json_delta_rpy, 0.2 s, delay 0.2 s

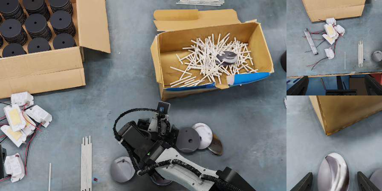R 394 -49 18, 67 -24 -70, -32 -95 3, 73. L 268 355 311, 44 -1 -90, 1 -100 2, 94. Camera 119 14 1071, 33 -1 -94, -4 -100 0

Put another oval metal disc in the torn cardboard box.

{"right": {"grip": 0.77}}
